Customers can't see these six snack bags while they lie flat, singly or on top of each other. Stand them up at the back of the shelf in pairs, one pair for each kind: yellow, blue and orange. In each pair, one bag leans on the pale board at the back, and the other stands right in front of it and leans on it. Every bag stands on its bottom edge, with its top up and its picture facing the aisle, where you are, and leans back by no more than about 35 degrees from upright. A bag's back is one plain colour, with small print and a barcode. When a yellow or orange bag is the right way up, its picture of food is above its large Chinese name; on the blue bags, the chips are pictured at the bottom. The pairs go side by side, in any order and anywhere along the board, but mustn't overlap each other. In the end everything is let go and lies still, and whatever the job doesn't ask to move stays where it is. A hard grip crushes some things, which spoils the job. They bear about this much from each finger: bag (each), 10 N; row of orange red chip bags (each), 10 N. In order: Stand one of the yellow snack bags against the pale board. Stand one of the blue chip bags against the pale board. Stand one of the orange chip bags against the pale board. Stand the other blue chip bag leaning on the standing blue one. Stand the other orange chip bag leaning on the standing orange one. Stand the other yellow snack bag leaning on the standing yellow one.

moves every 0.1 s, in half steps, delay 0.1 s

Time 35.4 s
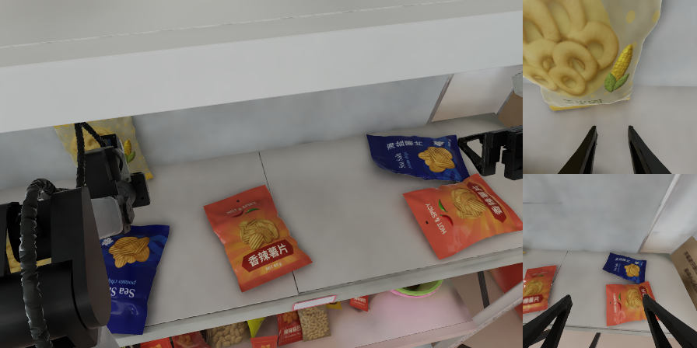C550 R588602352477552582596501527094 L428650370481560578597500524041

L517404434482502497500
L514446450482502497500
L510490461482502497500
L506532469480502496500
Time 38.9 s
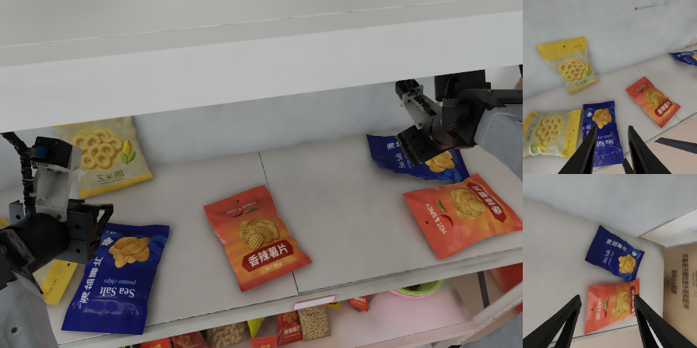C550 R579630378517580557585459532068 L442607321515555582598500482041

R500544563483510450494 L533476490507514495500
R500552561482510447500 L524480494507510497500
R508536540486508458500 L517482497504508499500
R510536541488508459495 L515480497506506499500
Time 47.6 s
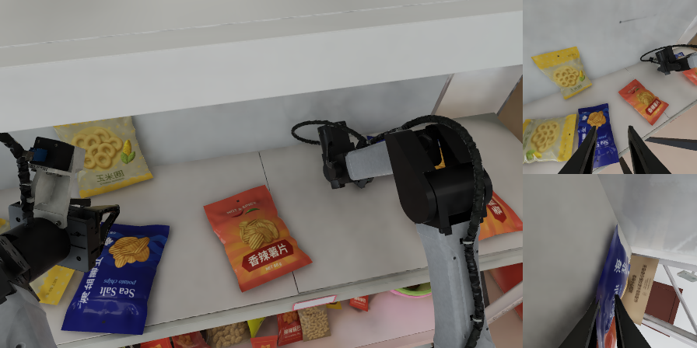C550 R577669401574541553529409529020 L446604320520552583597499476041

R515430507513506498500
R517430507513506498500
R515432509515506499500
R508438512516504499500
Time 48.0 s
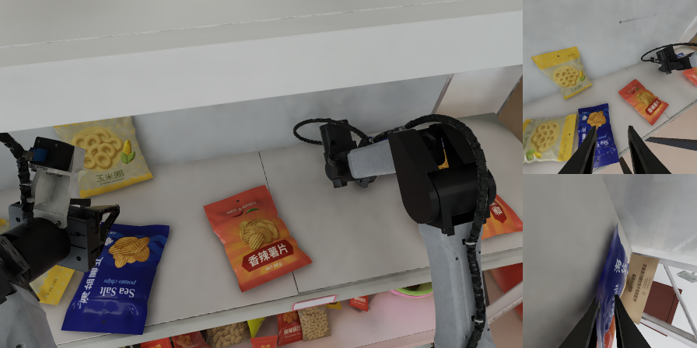C550 R579668401575542552529409531020 L446604320520552583597499476041

R500450512516504499500
R494468511513502498500
R494482509511502498500
R494486509508502500500
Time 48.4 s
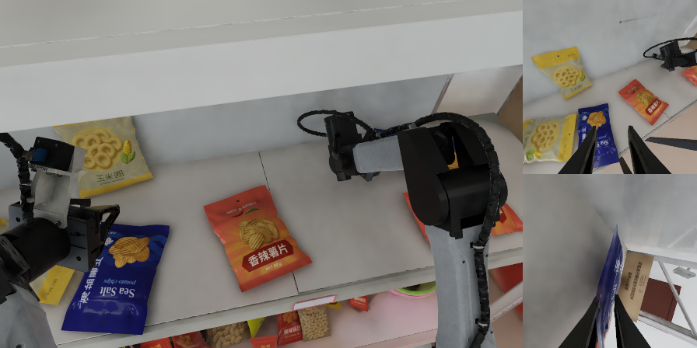C550 R580662401576539552529408527020 L446604320520552583597499476041

R496488507508502500500
R498492508
R499494506
R497498505
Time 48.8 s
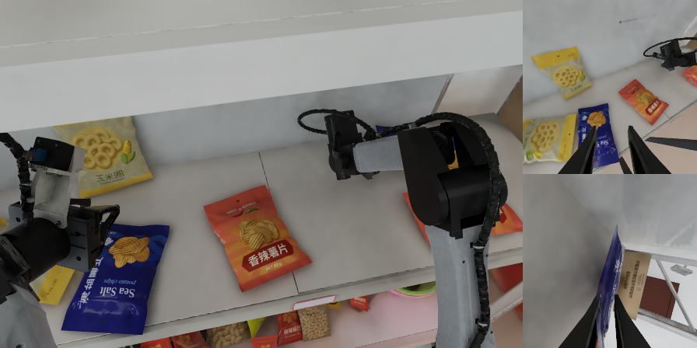C550 R580661402577537552529407524020 L446604320520552583597499476041

R497500504
R498504502
R498506500
R498506500
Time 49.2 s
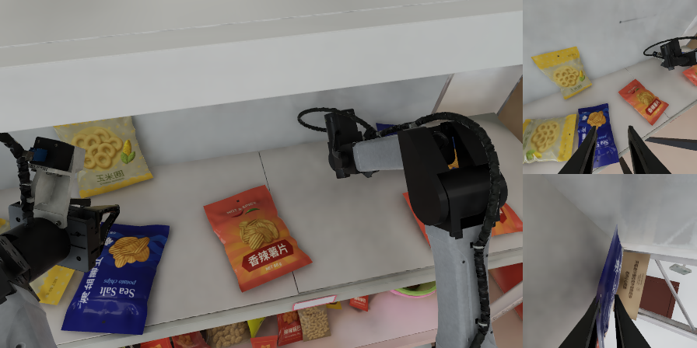C550 R580660402577537553529407523020 L446604320520552583597499476041

R498506500
R498506500
R498506500
R498504500
R500504500
R500490500
R500478500
R502438498
R503402496
R507370495
R509354494503500505500
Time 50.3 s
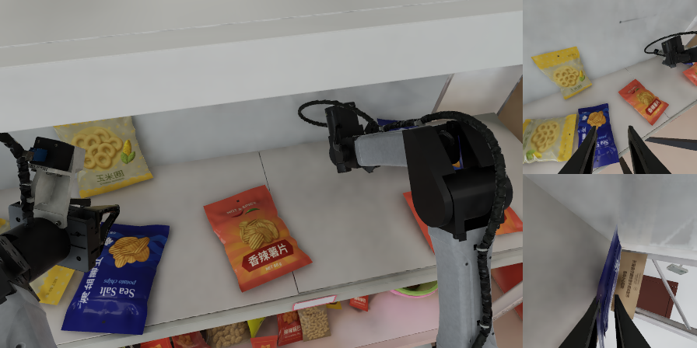C550 R580650403577537553529407522020 L446604320520552583597499476041

R515372487505504507500
R518398481502506511500
R523428474505508517500
R532446470510512522500
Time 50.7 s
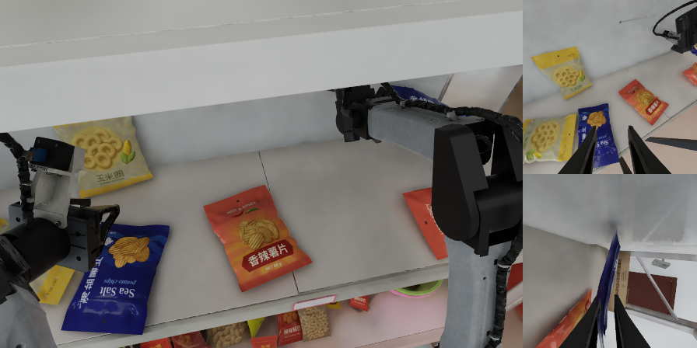C550 R580632404576536555533407514020 L446604320520552583597499476041

R537458467517516530500
R538458471524518533500
R531460476529520536500
R529464477531520539500
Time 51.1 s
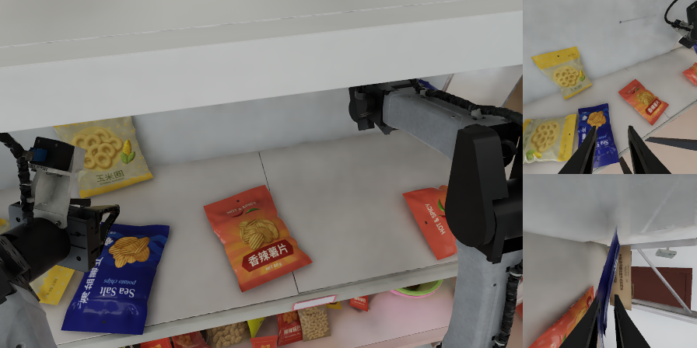C550 R584626401575540552546411503020 L446604320520552583597499476041

R524466480533522539500
R522470480533522541500
R522472482533522541500
R520474482533522541500
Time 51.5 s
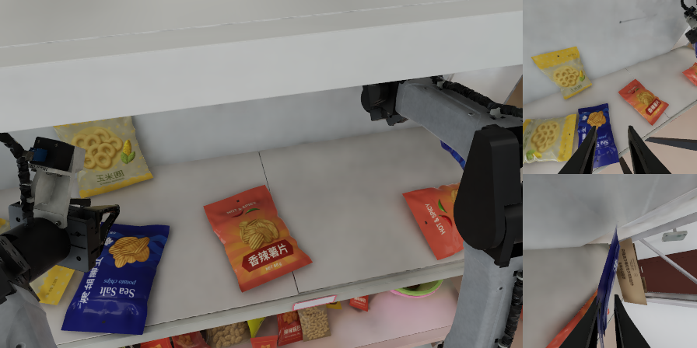C550 R587622400573545551560422483020 L446604320520552583597499476041

R518476483535524542500
R515478485535524542500
R515480487533526541500
R513480486533526541500
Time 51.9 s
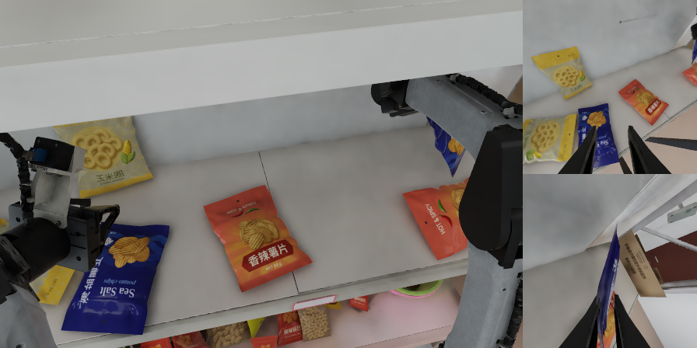C550 R589620399570550551570439463020 L446604320520552583597499476041

R513482486533526541500
R511490486531526541500
R511494488529526540500
R508490489531528541500
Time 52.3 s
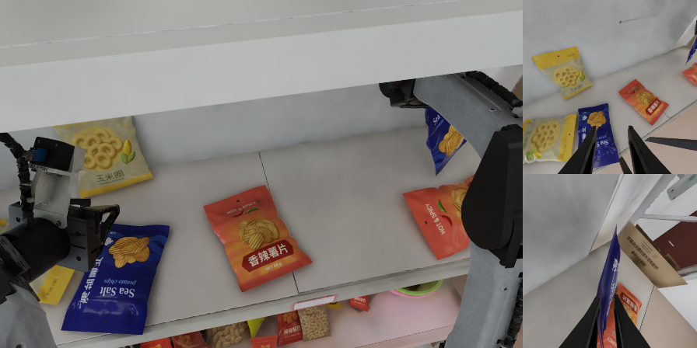C550 R590618399567555551574460446020 L446604320520552583597499476041

R508492491531528541500
R508498491529528540500
R506504491526528542500
R505506493526530542500
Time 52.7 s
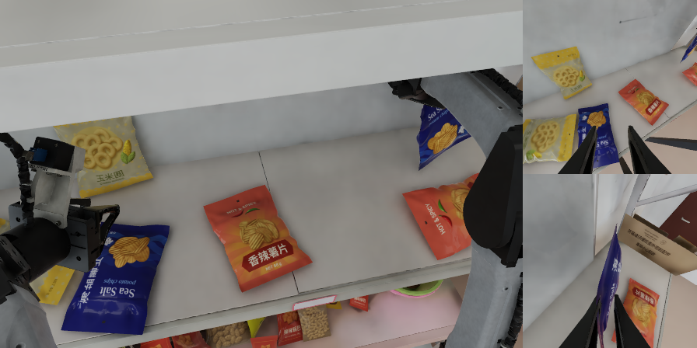C550 R590616399563558551570484431020 L446604320520552583597499476041

R505508493524530542500
R505512495522530541500
R505518493520530541500
R505522495519530540500
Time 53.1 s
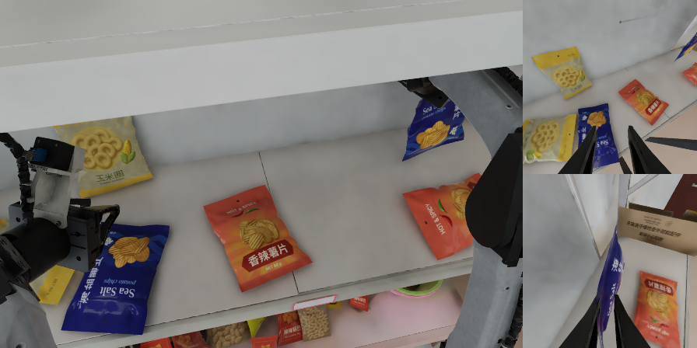C550 R590613399559561552560510421020 L446604320520552583597499476041

R505526495519532540500
R505528495517532540500
R505528493517532540500
R505528493517532540500
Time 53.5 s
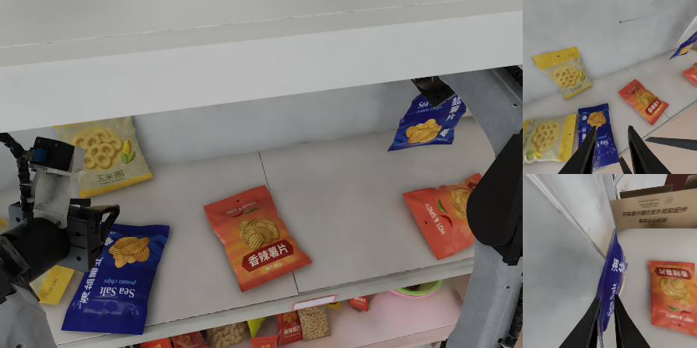C550 R590612399555565552541534415020 L446604320520552583597499476041

R504530499510526533500
R503530507506520524500
R500532512501514516500
R500536512497510514500
